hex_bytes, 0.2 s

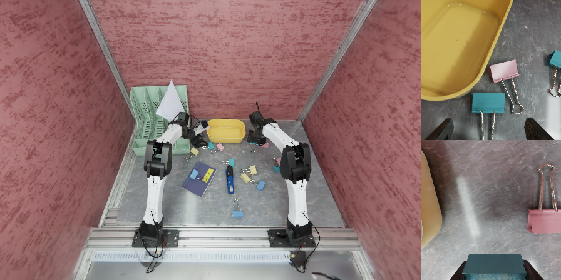R 276 820 626, 9 94 32, 97 -1 -24, 48. L -23 810 626, 76 64 14, 29 -12 -95, 71. Camera 886, 1 79 61, 100 -1 0

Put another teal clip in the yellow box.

88475176583487877C9DC7AE7F78BD8007EF7F83C1
